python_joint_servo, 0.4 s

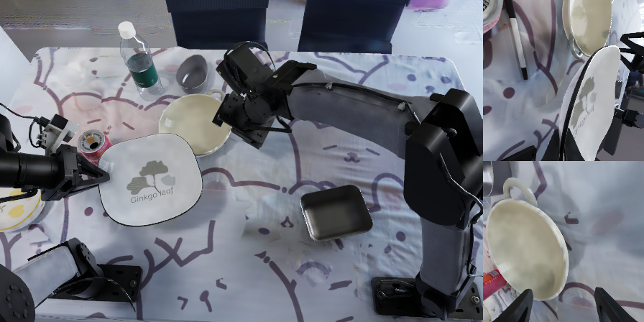R joints 49 117 95 -40 -2 70, 319 58 94, 26 38 -89, -29 -85 -44, 65. L joints 29 63 47 -79 44 16, 171 298 141, 27 -63 -73, 17 -71 68, 5. Camera -85 6 720, 46 4 -89, 5 -100 -2
right.servo_j([0.862, 2.044, 1.660, -0.703, -0.040, 1.221])
right.gripper.move(0.065)
left.servo_j([0.511, 1.099, 0.814, -1.376, 0.761, 0.280])
left.gripper.move(0.005)

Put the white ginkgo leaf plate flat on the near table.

right.gripper.move(0.066)
left.servo_j([-0.161, 0.993, 0.744, -1.161, 0.885, -0.073])
left.gripper.move(0.000)
